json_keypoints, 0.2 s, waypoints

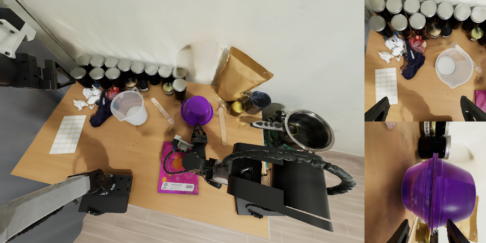R 238 -66 57, 99 1 -15, 15 0 99, 51. L 277 351 325, 51 1 -86, -3 -100 -3, 93. Camera 57 -2 572, 38 1 -92, 2 -100 0
{"right": {"points": [119.1, -66.6, 75.4, 232.3, -65.9, 22.2, 243.1, -65.6, 92.2]}, "left": {"points": [216.5, 350.4, 428.1, 275.7, 294.9, 323.1, 278.7, 408.0, 326.0]}}

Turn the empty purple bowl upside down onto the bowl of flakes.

{"right": {"points": [122.5, -62.3, 79.0, 236.5, -61.3, 27.2, 246.2, -63.0, 98.3]}}
